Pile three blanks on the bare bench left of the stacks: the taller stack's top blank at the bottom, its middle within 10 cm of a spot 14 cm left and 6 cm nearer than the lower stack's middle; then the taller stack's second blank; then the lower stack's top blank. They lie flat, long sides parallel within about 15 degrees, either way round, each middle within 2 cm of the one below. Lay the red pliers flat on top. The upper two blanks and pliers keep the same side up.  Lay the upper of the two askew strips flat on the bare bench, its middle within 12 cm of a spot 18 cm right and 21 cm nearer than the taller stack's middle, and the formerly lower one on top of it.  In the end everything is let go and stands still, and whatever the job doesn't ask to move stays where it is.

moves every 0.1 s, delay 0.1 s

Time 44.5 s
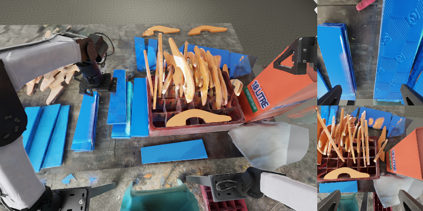C564 R587565311497587550600500505092 L452638330501600499600499506090

L529513521
L517518508499498500500
L508518497497498501500
L506516494496498501500
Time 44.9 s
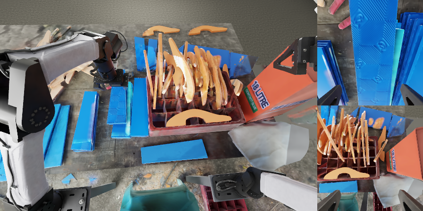C564 R587565311497587550600500505092 L459643337501600501600499505090

L507509496
L507505496
L507503497
L507502497
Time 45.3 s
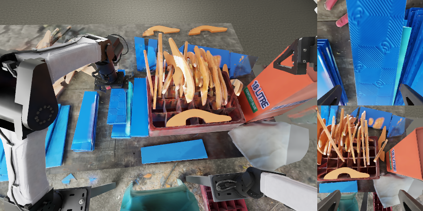C564 R587565311497587550600500505092 L459645337501600499600499505091

L507502497
L507502497
L507502497
L505502498
L503501499
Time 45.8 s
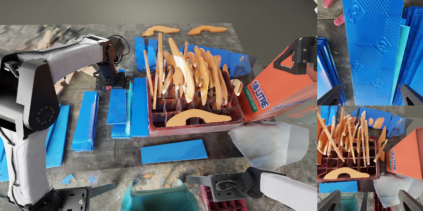C564 R587565311497587550600500505092 L460646336500600499600500506091

hold
hold
hold
hold
